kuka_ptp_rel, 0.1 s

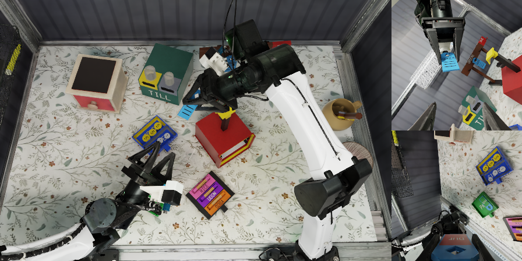R joints 26 116 127 -77 -45 34, 343 -4 299, -6 76 -64, 2 -64 -77, 36. L joints -55 66 11 66 -20 63, 240 69 247, 81 -55 18, -16 -52 -84, 53. Camera 1 2 928, 40 -1 -92, -1 -100 1

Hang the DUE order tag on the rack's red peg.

R: PTP_REL {A1 0.05, A2 -0.07, A3 -0.12, A4 -0.04, A5 -0.75, A6 0.00}
R: GRIP(32.0)
L: PTP_REL {A1 -0.17, A2 1.29, A3 0.27, A4 1.61, A5 0.32, A6 0.97}
L: GRIP(54.0)
